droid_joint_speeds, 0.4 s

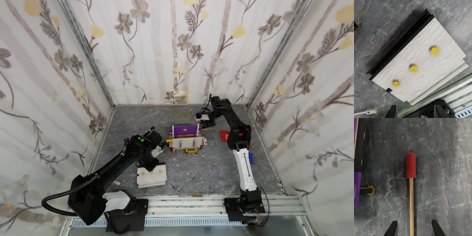R joints 9 152 146 -80 -30 -87, 496 -138 60, -4 51 -86, 99 13 3, 35. L joints -33 74 60 -76 2 4, 168 197 132, 0 -1 -100, -61 -79 1, 39. Camera -127 63 893, 64 -2 -77, -1 -100 1

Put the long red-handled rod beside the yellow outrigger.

[0.05, -0.03, -0.25, 0.24, 0.00, 0.04, 0.62, 0.00, 0.00, 0.00, 0.00, 0.00, 0.00, 0.57]
